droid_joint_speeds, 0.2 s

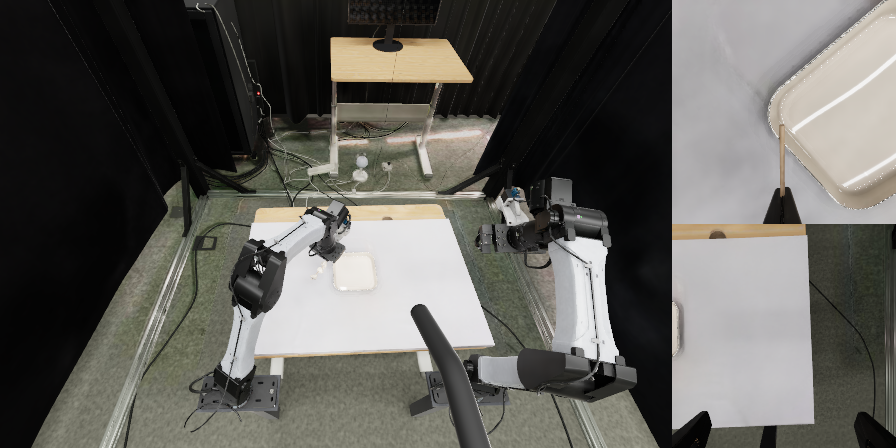R joints -13 77 97 -83 -5 -11, 279 -360 333, 45 -2 -89, -2 -100 0, 95. L joints -32 124 102 -58 1 6, 387 64 95, 14 -10 -99, -62 -79 0, 1. Camera -121 70 924, 62 -3 -79, -2 -100 2

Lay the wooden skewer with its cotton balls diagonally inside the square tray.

[0.00, 0.00, 0.00, 0.00, 0.00, 0.00, 0.00, -0.22, 0.34, 0.54, -0.23, -0.02, -0.05, 1.00]
